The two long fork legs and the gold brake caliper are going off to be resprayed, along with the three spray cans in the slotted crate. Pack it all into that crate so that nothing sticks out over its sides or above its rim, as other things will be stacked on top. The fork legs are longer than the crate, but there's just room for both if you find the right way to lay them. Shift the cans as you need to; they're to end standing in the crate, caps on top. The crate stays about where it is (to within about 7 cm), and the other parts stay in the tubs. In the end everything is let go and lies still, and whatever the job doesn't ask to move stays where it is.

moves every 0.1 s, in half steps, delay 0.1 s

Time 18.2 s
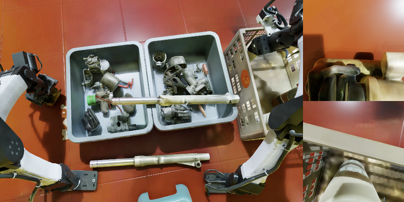C574 R599662353487592537595501532056 L385691316477597511543500590074

L504532495493500496490
R499502496 L504532495493500496490
R499502496 L504532495493500496490
R499502496 L506532495493502496490
R499502496 L506532495493502494490
R499502496 L506532495493500494490
R499502496 L506532495493500496490
R499502496 L504532495493500496490
R499502496 L504532495493500496490
R499502498 L504532495493500496490
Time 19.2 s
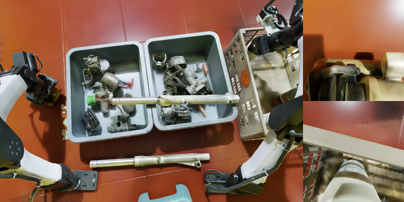C574 R599662353487592537595500532056 L385691316477597511543500590074

R499502498 L506532495493500496490
L506534495493500496490
L506532495493500494490
L506532495493500494490
L506534495493500496490
L504532495493500496490
L504532495493500496490
L506532495493500496490
L503508497495500496490
L502482501497500497490
L501454504500500500490
L495424515506500502490
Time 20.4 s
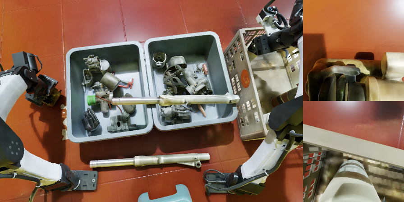C574 R599662353487592537595500532056 L385691314478597508543502590074

L489398530515500506490
L483374543522500511490
L479382548528498512490
L485372537528502512490
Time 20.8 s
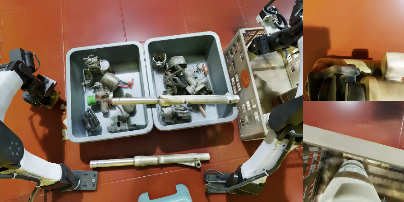C574 R599662353487592537595500532056 L387685312481598502543506590074

L493366523524506511490
L498356514522510511490
L493380525524508511490
L507392512526520512490
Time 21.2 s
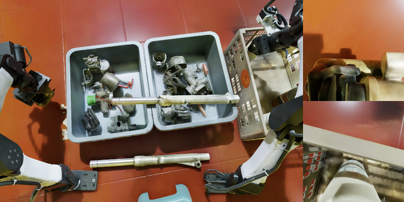C574 R599662353487592537595500532056 L387673311481598504545505589074

L524406488522530511490
L527416479516532509490
L539422468515538506490
L546434464513542506490
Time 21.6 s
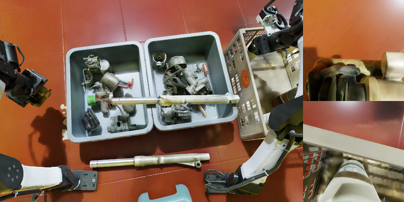C574 R599662353487592537595500532056 L391663307481597512557501582074

L541444466509538505490
L545442467511540505490
L548442466513542506490
L545450467511536505490
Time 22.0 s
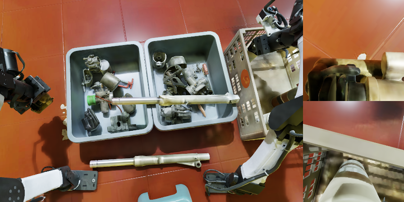C574 R599662353487592537595500532056 L397659300484597515570501572074

L550450467513538506490
L554454466513542506490
L547460468509536505490
R499490498 L551460467512538503490
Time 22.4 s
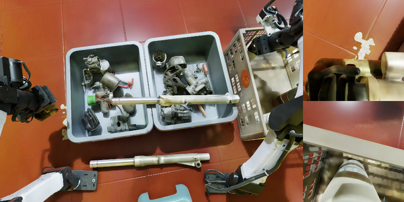C574 R599662353487592537595500532056 L407654291487597519584500554074

R500478500 L556464466512540503490
R499472502 L551468467512536503490
R504464499 L556468466512536501490
R510456503511504497490 L560470466512536501490
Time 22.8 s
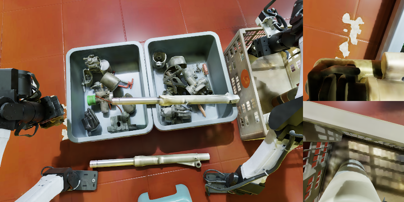C574 R598661350486594532595503533056 L414652285491597521592500539074

R508450500511504497490 L556474466510532501490
R507452483511506497490 L556476466510532501490
R510452467511508497490 L561478464510534501490
R511452464511510497490 L553482468510530501490
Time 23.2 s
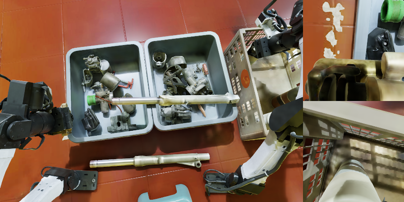C574 R597661347485594531595504532056 L425650278496597523598500519074

R516452467514512496490 L554482466513528500490
R518452468516512494490 L557484463511528499490
R519452470514512494490 L550484467511524499490
R520452466514512494490 L550486467511524499490
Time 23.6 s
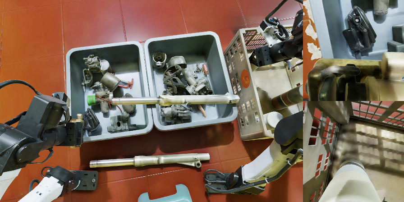C574 R597661338485594530595505529056 L436650270502597524600499495074

R522452467516512494490 L553490463511526499490
R521450471514512494490 L546490466509522498490
R521452471515512492490 L546492464509522498490
R519452470517514492490 L549494460511524499490
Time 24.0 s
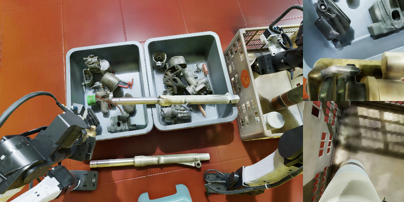C574 R598661332486594531596506526056 L444651263506597523598500478074

R521450473517512492490 L541494466511520497490
R523450471515514492490 L540498464510520495490
R524452469515514490490 L542500458510524495490
R521452477517512491490 L539498466511520493490
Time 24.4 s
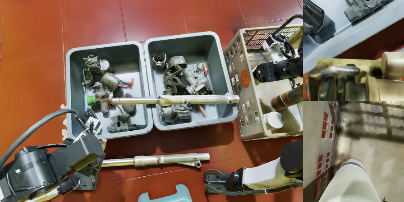C574 R598661323487594530597507522056 L452654253509597522590501457074

R524450476517512491490 L540500464509520492490
R527452473517512491490 L542506458509524492490
R524456476515512490490 L536506463509522492490
R524454476517512491490 L535510458507522492490
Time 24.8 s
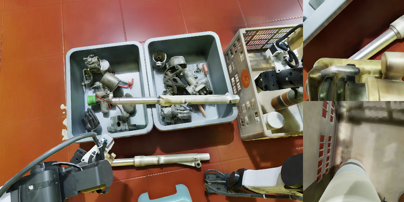C574 R599661316488594531598507519056 L457657245513597520583501444074

R523454473518512489490 L535514452507526492490
R523456478515512490490 L533510458507522492490
R524456476515512490490 L531514453506522493490
R525458472515512490490 L534520448506526493490
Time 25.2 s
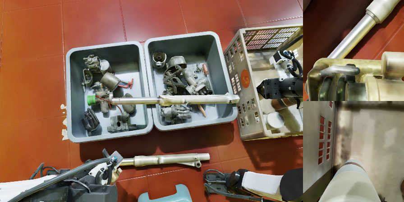C574 R600660309490594533599506515056 L462661235517597517570500429074

R523462473514510489490 L531518453504524493490
R521460477515510490490 L526524454504522495490
R519462477514508489490 L527530450504524493490
R521466477514508489490 L528532448504524495490
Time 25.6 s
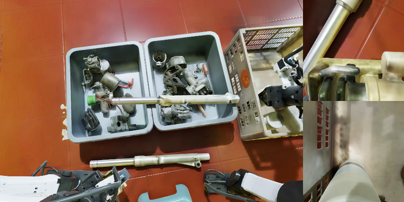C574 R600659303491594533599506511056 L465667226520597514558500419074

R520472487514506489490 L520544466503516497490
R518480495513504491490 L516558480503508497490
R518484501513504491490 L510566486503506497490
R518480510514502489490 L507546492
